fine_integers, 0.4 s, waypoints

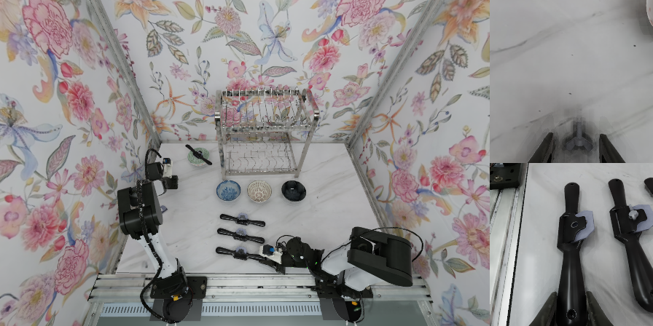R 100 -8 13, 15 84 -53, 98 -17 2, 26. L 467 427 22, 67 0 -74, 0 -100 0, 41. Camera -113 69 887, 62 -1 -78, 0 -100 1
10012,-823,1297,-17604,-14937,-9982,2562,46744,42738,2214,29313,78,11267,4081

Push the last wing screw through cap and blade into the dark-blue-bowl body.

10017,-809,1301,-17595,-14942,-9991,0,46010,42637,944,29558,457,10882,3982
